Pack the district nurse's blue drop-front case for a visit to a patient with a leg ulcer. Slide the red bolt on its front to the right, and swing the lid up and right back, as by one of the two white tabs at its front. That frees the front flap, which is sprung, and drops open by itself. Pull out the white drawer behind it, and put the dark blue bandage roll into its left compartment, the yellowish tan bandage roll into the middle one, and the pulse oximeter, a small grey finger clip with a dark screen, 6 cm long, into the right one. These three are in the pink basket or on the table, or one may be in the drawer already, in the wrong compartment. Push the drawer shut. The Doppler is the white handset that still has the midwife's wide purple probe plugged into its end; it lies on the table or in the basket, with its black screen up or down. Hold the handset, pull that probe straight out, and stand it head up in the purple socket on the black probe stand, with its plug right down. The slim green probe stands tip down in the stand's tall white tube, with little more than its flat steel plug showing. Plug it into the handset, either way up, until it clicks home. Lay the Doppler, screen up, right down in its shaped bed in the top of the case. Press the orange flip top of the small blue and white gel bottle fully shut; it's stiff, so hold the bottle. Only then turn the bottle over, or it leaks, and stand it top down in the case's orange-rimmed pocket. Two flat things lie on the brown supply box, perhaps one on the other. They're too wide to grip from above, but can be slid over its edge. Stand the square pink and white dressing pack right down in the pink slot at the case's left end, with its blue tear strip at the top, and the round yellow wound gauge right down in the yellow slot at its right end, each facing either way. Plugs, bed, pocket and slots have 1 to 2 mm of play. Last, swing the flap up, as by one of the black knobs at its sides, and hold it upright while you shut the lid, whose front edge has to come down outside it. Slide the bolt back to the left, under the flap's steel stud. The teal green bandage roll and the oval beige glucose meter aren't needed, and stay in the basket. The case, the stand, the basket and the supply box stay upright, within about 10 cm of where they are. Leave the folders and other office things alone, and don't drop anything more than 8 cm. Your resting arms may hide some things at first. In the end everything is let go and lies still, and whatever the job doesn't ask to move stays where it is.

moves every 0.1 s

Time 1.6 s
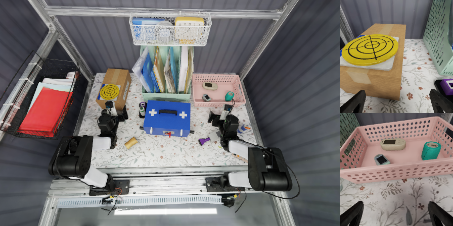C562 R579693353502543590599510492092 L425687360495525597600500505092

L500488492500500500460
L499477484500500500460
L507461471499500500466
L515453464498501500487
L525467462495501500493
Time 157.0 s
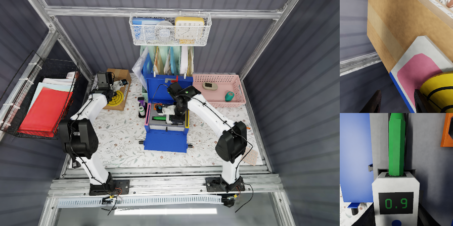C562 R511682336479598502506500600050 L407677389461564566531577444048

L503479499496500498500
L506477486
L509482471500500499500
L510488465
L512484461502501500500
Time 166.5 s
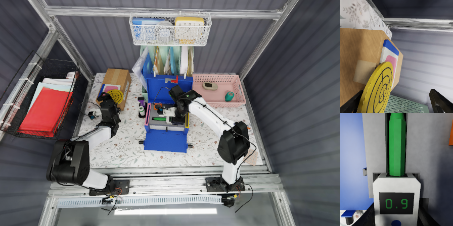C562 R511687336475597503507498600050 L411674366455528585484404523092

L498508502497501504500
L498509502496501503500
L498509502496501503500
L498509501496501503500
L499505501497501502500
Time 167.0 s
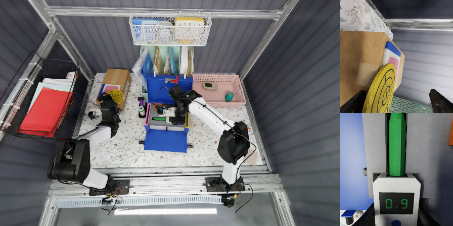C562 R511687336475597503507498600050 L410676366455529584487404525092

L500502501
hold
hold
hold
R500501500499499499514 L502500499500500500460
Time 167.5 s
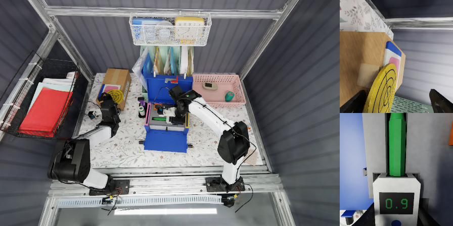C562 R511687336475597503507498600050 L410676366455529585488404526092

R500501500499499499507 L504501497500500500460
R501501499499499499506 L504501497500500500460
R500500500500500500500 L500500500500500500460
R500500500 L500500500500500500460
L501500500500500500475
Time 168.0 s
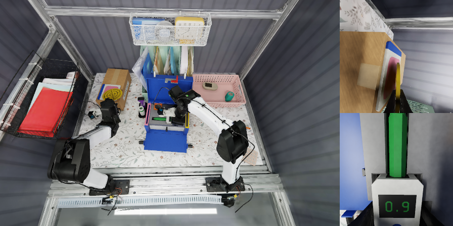C562 R511688336476597501507500600057 L410676366455529585488404526007

L502500500500500500494
L502500500
hold
R501494499
R502489497
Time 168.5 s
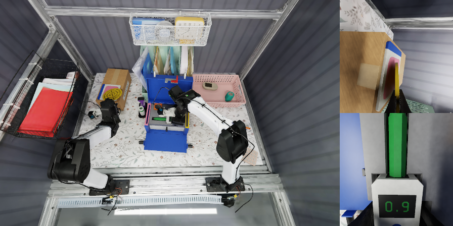C562 R511688336477597501507501600057 L410676366455529585488404526005

R502479497 L500501499
R503470497 L500503499
R507458496502505499500 L500490499
R512449491503510498500 L500477498
R518453485503515496500 L510468492499503504496
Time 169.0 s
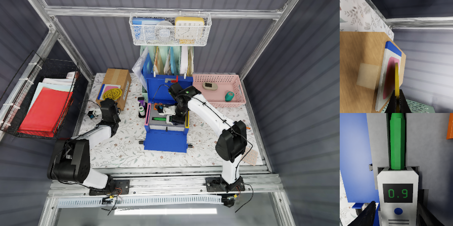C562 R512683335479598498513504599057 L411675366456530584488405528005

R524456479504518495500 L520461485500506508496
R524459477504517495500 L523461484501506509496
R524464477504517494500 L527470480501507511496
R521469485506517495500 L528483476499507514496
R521474488507517495500 L529489473498508515496
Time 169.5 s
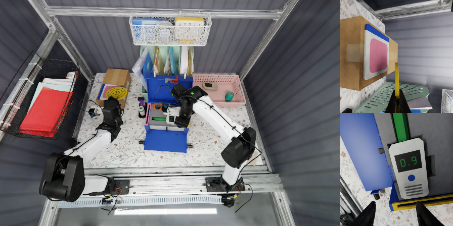C562 R520675327488599499533505594057 L423665361463526589503404529005

R522476491510518496500 L531488472498508516496
R522475494512518497500 L531482473500508516496
R521476498514518497500 L530482473500508516496
R520477502515518498500 L530484474500508516496
R520480504516518498500 L530486475499507517496
